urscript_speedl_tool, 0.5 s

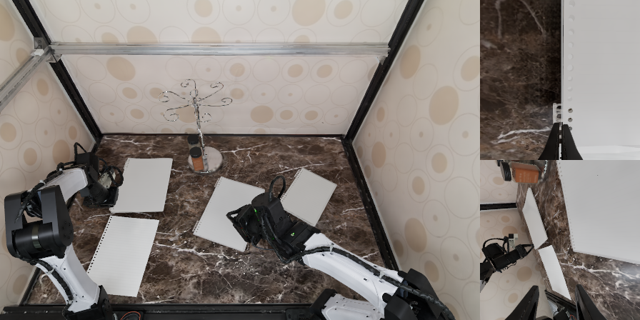R -8 726 369, -64 60 48, 47 80 -38, 40. L -455 851 491, 0 98 18, 100 -1 4, 5. Camera 886, 1 77 64, 100 -1 0

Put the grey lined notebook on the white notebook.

speedl(in_tool([0.115, 0.028, -0.039, -0.03, 0.15, 0.13]), a=5) # right
rq_move(149) # right
speedl(in_tool([-0.049, 0.026, -0.050, -0.02, -0.01, 0.11]), a=5) # left
rq_move(255) # left
